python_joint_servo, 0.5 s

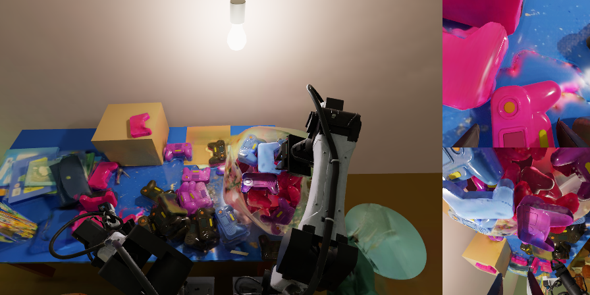R joints -19 86 100 -92 -27 76, 285 -157 276, 33 38 -87, -94 10 -31, 20. L joints 61 75 25 -7 24 27, 193 352 27, 59 24 -77, 44 -90 6, 71. Camera -105 -8 817, 64 2 -77, 0 -100 -3
right.servo_j([-0.337, 1.509, 1.744, -1.602, -0.473, 1.324])
right.gripper.move(0.020)
left.servo_j([1.062, 1.317, 0.434, -0.127, 0.412, 0.472])
left.gripper.move(0.071)

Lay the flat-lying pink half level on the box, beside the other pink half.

right.servo_j([-0.338, 1.500, 1.755, -1.607, -0.482, 1.336])
left.servo_j([1.051, 1.325, 0.430, -0.126, 0.409, 0.465])
